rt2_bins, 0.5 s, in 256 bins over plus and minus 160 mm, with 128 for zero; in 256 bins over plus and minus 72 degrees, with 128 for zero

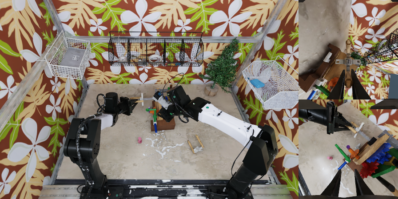R 343 20 212, 43 50 -75, 77 -64 1, 31. L 464 160 153, 67 -66 -34, 49 5 87, 11. Camera -125 85 874, 64 -1 -77, -1 -100 0

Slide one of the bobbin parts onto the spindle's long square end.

0 128 128 128 128 128 128 166 129 117 128 128 128 128 255
